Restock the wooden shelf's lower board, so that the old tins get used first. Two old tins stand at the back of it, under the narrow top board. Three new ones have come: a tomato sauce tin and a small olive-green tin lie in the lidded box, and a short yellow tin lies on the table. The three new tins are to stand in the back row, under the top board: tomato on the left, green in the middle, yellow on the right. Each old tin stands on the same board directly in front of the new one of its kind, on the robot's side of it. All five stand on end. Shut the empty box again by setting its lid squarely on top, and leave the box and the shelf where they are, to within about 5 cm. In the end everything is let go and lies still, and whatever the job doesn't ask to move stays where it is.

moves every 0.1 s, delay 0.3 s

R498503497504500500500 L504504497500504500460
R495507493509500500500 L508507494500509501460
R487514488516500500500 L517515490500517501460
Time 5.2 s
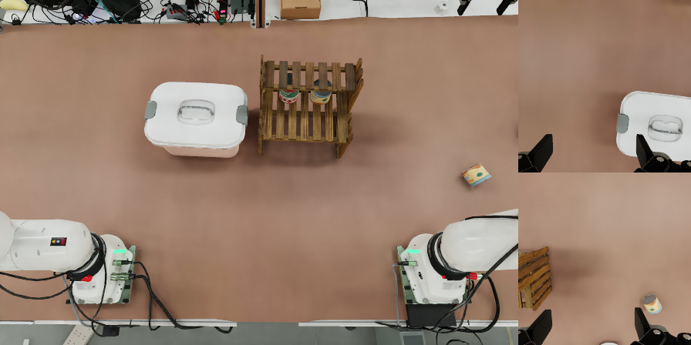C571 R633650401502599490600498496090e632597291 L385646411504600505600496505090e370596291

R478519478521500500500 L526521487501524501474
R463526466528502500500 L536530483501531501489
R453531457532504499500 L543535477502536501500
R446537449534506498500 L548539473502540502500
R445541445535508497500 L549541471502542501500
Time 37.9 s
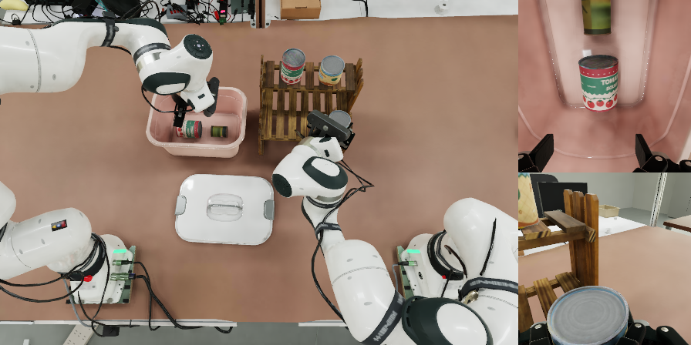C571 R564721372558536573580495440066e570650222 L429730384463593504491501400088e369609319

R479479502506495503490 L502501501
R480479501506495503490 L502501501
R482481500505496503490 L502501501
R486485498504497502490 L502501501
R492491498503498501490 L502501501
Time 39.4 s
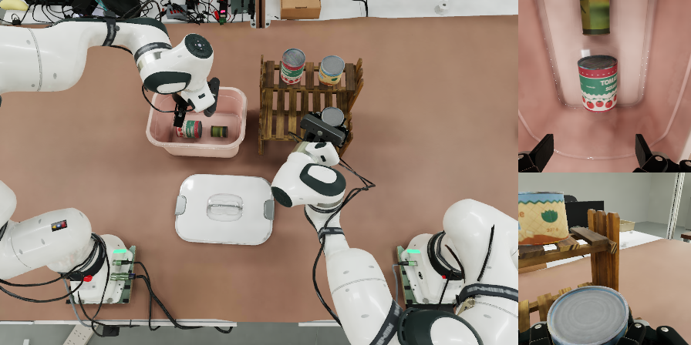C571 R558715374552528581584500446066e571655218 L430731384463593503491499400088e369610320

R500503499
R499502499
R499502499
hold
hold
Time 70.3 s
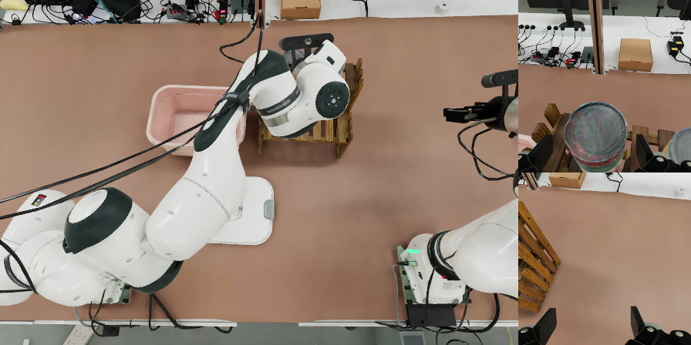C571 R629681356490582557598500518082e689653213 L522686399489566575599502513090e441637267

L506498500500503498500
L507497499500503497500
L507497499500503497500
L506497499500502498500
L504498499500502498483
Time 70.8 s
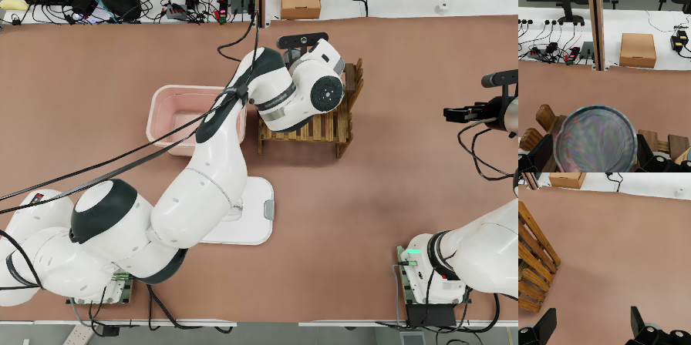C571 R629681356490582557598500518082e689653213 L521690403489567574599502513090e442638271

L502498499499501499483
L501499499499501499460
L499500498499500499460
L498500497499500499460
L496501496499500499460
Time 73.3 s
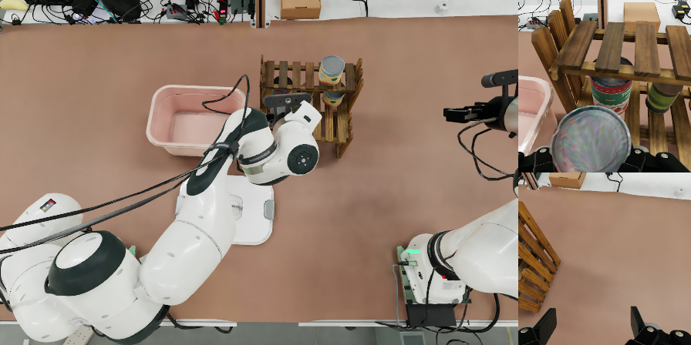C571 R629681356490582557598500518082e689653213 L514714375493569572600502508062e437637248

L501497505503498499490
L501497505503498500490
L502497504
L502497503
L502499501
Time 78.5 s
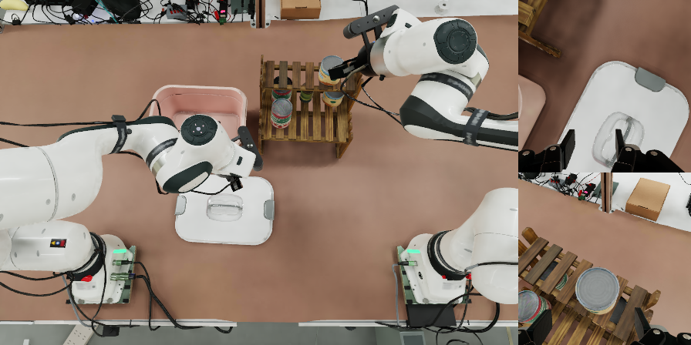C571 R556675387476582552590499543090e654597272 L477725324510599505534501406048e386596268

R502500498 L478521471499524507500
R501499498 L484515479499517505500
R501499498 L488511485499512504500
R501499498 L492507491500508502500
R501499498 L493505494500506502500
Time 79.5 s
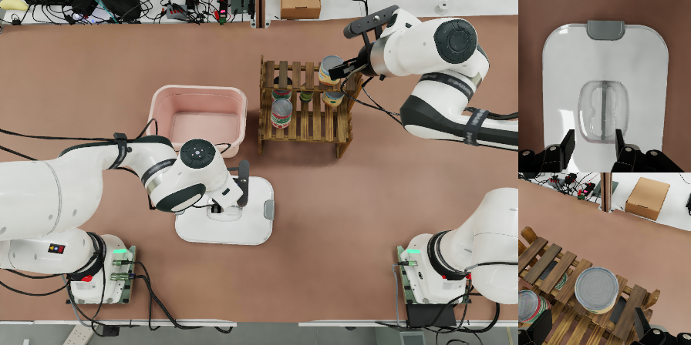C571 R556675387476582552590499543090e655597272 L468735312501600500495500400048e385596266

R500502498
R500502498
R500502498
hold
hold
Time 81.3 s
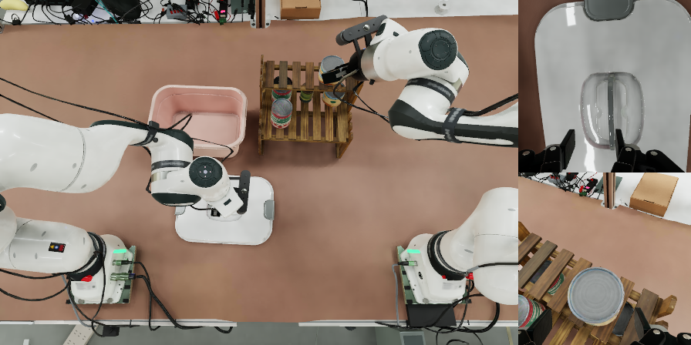C571 R553687392473582551590502544090e646595278 L465749314497600508490507401048e388598288

R495503518 L511505494498498498500
R496500516 L512501496499498498500
R496500515 L511501496499498498470
R496501514 L510501496499498498470
R496502513501500499487 L509502496499498498460
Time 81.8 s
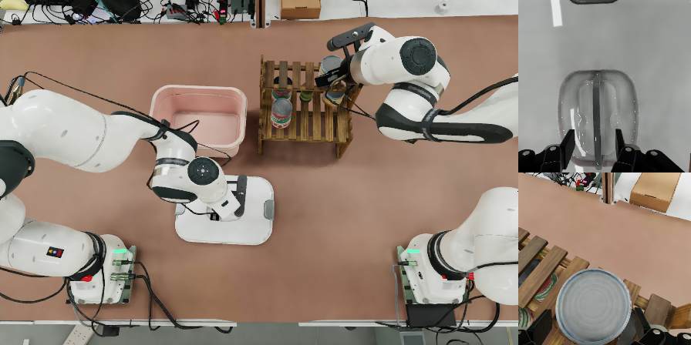C571 R551695395475582551590501543090e636595282 L464758312498600501491500400048e391603302

R497503510501500499487 L507503495498498499467
R498503506500500499460 L502503496498499499481
R499502502500500499460 L498502498498500500491
R501500499500500500460 L497493498498500500492
R504500497500500501460 L496485498498500501492
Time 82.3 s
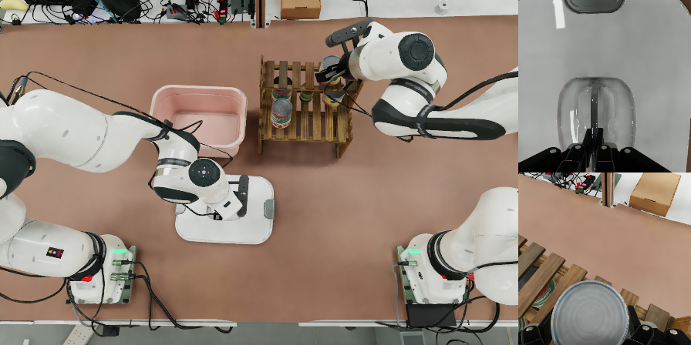C571 R550694398475582552590500544076e634595283 L466757311500600501493501400009e391603302

R506492494500500501460 L496465499499500505492
R507485491500500501460 L493448503500501509492
R507477476 L491426511503502514492
R507477476 L488437515506503513492
R508472461 L485427517509503516492
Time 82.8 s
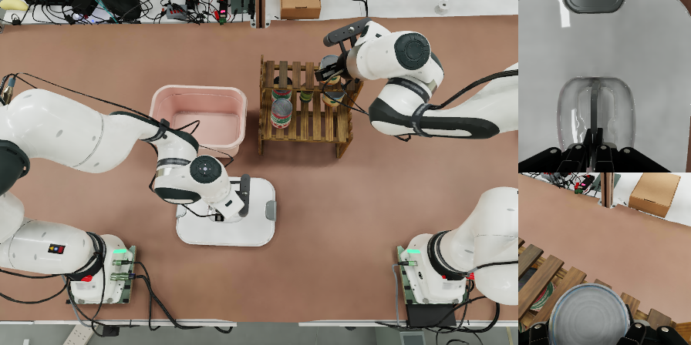C571 R550695400476582552590499544067e632595283 L468753308499600496495496400008e389602299

R509475441 L483419517509501515492
R510479421 L486406516506500514492
R511499420e551503456 L483405530504499505492e487505420
R513518427499501501490e536503463 L477410541502498498492e483506437
R519545453 L472435560499497490492
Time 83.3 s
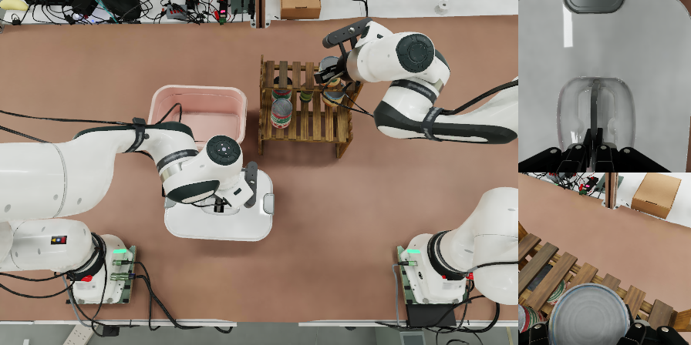C571 R548689392476582552590498544067e638595280 L466729312483599498495497400008e387596271

R522565476 L468458573497498487492
R521570496 L470483581496500487492
R518572508 L474499584496502487492
R515559509 L479513587496504489492
R513546505 L483522588495506491492
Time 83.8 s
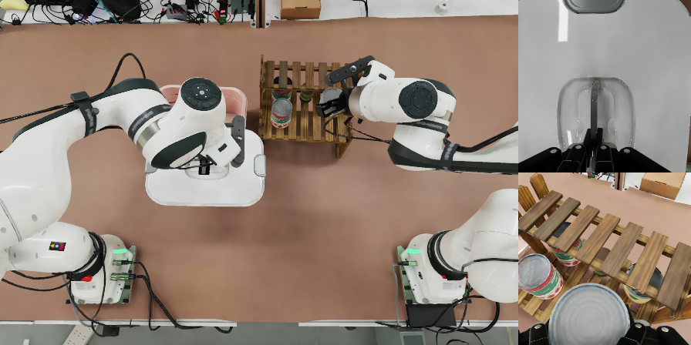C571 R550700373475582551589499545067e643595273 L458702333486599504500504400008e383597256

R507525503 L487526587495507493492
R502508502 L491527585495508494492
R499497500 L494529572495508494492
R499494499502500502490 L496531560495507495492
R500494498 L497530536496506496492
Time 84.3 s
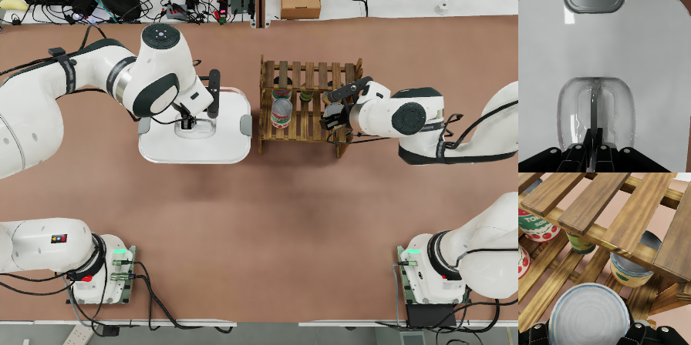C571 R556720375476583550590499544067e629595281 L448705366495600504498504400008e383595274

R502495498 L498528518497505497492
R503496498 L500516507499504498492
R502497498 L500505502500504499492
R501497498 L498497501501503500492
R501496498 L498495501501503500492
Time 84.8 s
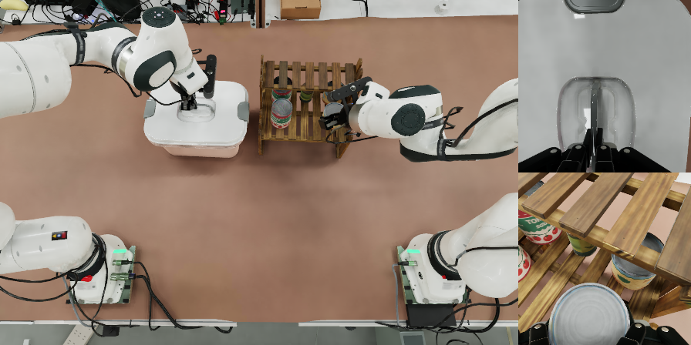C571 R555720375476582551590499544067e628595282 L446718383500600499494499400008e379599298

R501496498 L498495501501503500492
R501497498 L498495501501503500492
R502499498 L498495501
R502501498 L497495501
R502503497 L497495500
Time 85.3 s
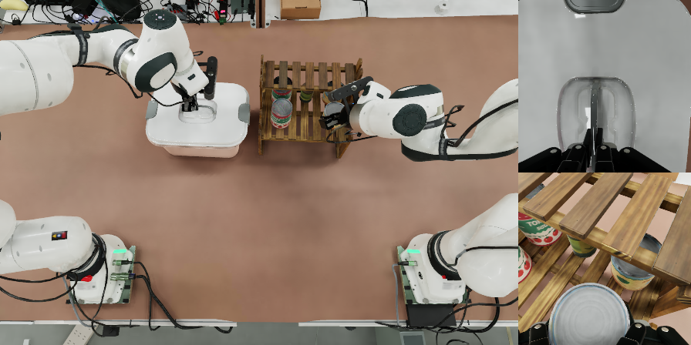C571 R555719375475582552590500544067e628595282 L446720384500600499493499400008e378600300

R502503497 L497496500
R502502498 L497498499
R502501499 L498500498
L498502497
L499502496
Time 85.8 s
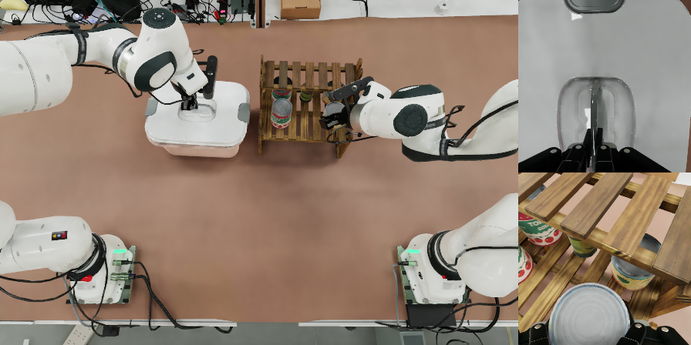C571 R555719375475582552590500544067e629595281 L446718384500600500491500400008e379599299

L500502496
L501501497
L501500497
L501500498
L501500498
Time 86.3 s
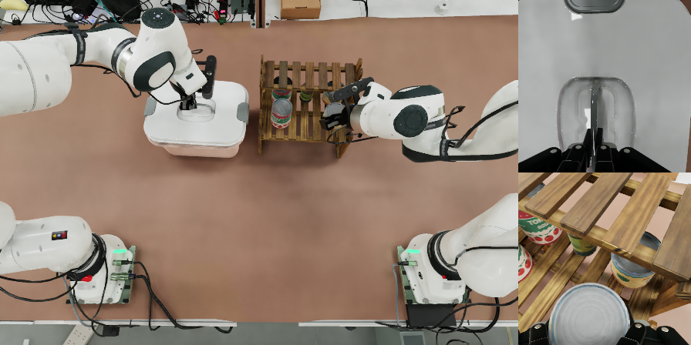C571 R555719374475582551590500544067e629595281 L445718384500600500491500400008e378599299

hold
hold
hold
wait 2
R500506508 L500503501
R500511515 L499507502
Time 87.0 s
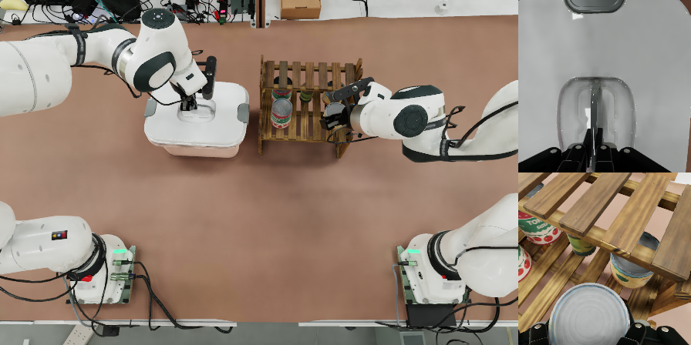C571 R556719375475582552590500544067e629595281 L445718384500600500491500400008e378599299

R501517517 L498510501
R499522519 L497512501
R498524515 L498511502
R497524510497501501490 L500508504
R495520507497501501490 L502506505
R494516506497500502490 L503505506
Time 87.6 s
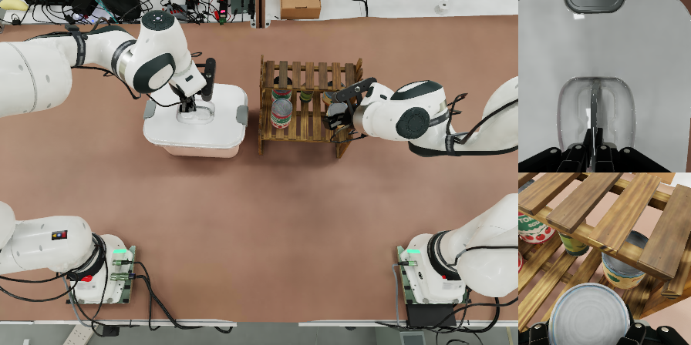C571 R558721376476581554590497544067e628595282 L444720383499600499492499400008e378599299

R492511506497500502490 L503505506
R491509506497500502490 L503505506
R492510506497500501516 L503504505501501499534
R492510505497500501516 L502504505501501500534
R496511504497500501516 L500504503500501500534
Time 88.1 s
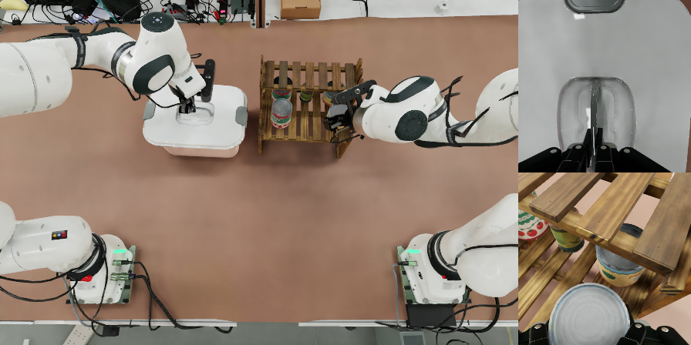C571 R559724377476581554590497544067e625596285 L444721383500600499492499400008e378599299

R500512502497501501512 L499504501500501500524
R505504496 L499497500500501501512
R508495491 L498489500
R510480483 L499472500
R514469474 L499456500
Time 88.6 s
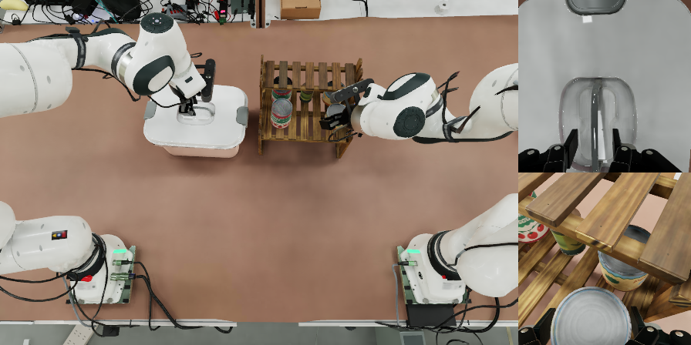C571 R558725378475581552590500543082e624596287 L444721383501600500491500400042e378599299

R521453461502499500500 L499445498499499501500
R529441451504500500500 L500439496
R530437449504501499500 L501448495
R526440448 L502460494498498500500
R519454456499499498500 L502476493498498500500
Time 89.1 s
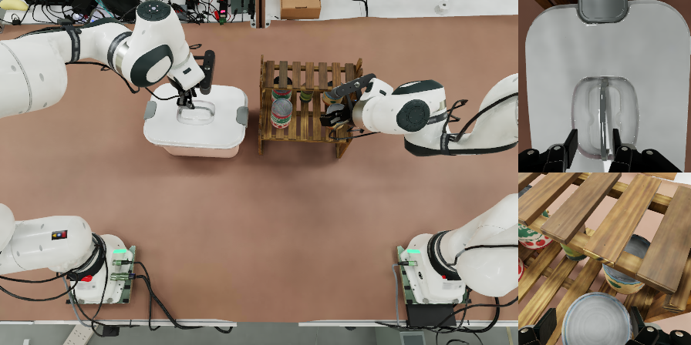C571 R558718377474581552590502543082e630596282 L445712386501600501490501400042e379598296

R514468465496498498500 L502488492497499500500
R511486474495497498500 L501494491497499499500
R508499480495497498500 L501496491496499499500
R506508483495497498500 L501496491497499499500
R506511483496498498500 L501496491497499500500
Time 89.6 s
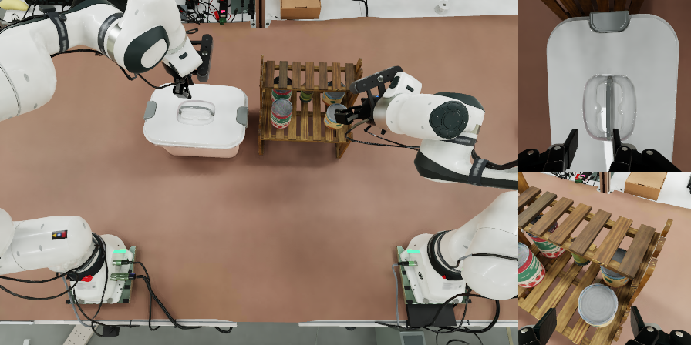C571 R563696368475579556591499541082e655597262 L445700387500600503491503400042e380597290

R505510484496498498500 L501495493
R505509484496498498500 L500495495
R504506486497498498500 L500496498
R503502490 L499498499
R503499494
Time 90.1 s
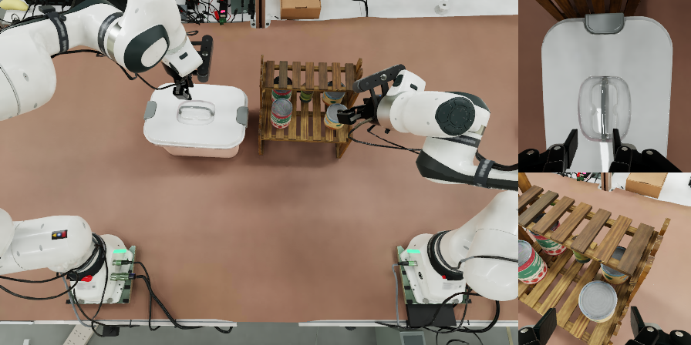C571 R564696367475581554591500542082e659599261 L446700385500600500492500400042e380597290

R502497497
R501498499
hold
hold
R499501502
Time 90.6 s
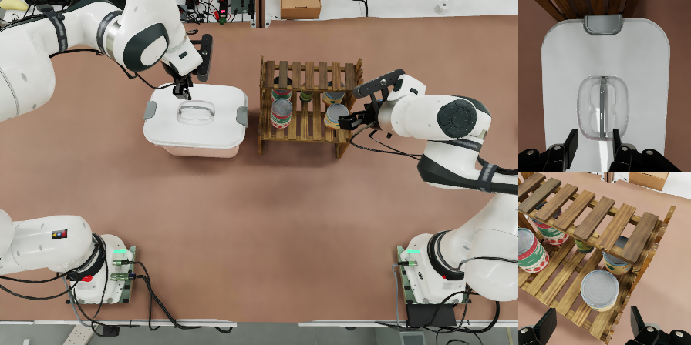C571 R565697363475582552590500544082e662600260 L446699385500600500492500400042e380597290

R500501502
R500501502
R500501502
R499501502
R499501502
R499501502
R499501502
R499501502
R499501502
R499501502
R499501502
R499501502 L501507501500500499506
R499501502 L501514500500500499506
R499500502 L501531498500500499506
R499499502 L502545496
R499498502 L502554496
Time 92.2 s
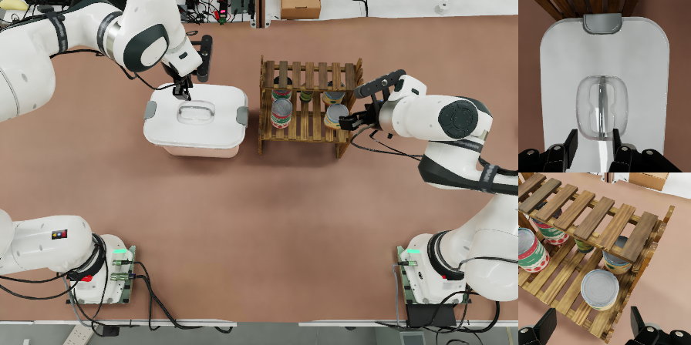C571 R565697363475582552590500544082e663600260 L445700384500600500492500400045e380597290

R499498502 L503558498
L503550500
L504540501
L506525503
L505513505
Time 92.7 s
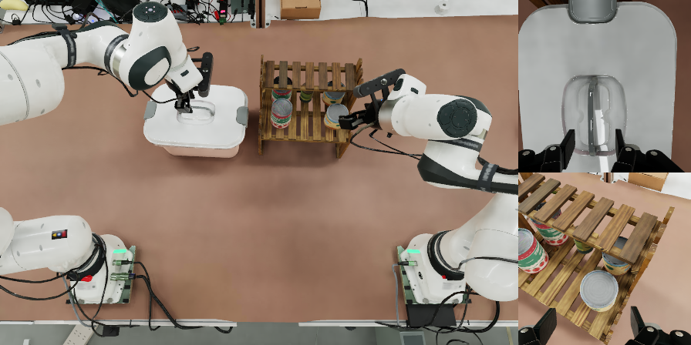C571 R565697364476582552590499544082e662600260 L444714381501600499491499400048e379597293

L505506506
L504504506
L504504506502499502470
L504504506502499502470
L505504504501499501460
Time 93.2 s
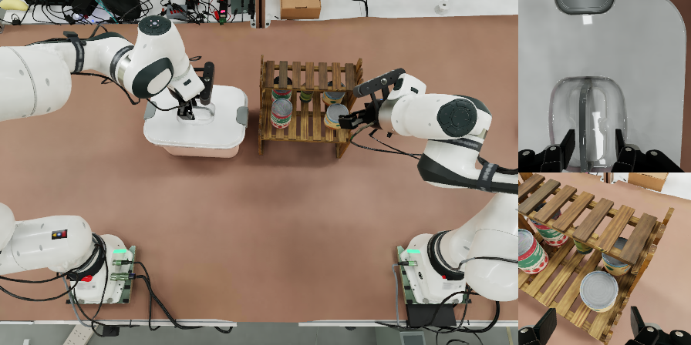C571 R565697364476582552590499544082e662600260 L444721380501600498491498400048e378599297

L506504503500499500468
L503503502499500499482
L501502502499500499492
L499494500499500500492
L499486498500500500492
